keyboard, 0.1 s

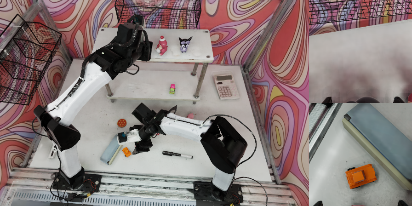R -101 781 282, -58 78 -21, -34 0 94, 67. L -50 476 588, 23 42 88, 97 1 -26, 57. Camera 853, 0 84 55, 100 0 0

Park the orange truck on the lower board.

R> a2 f2 L> a1 r2 s3
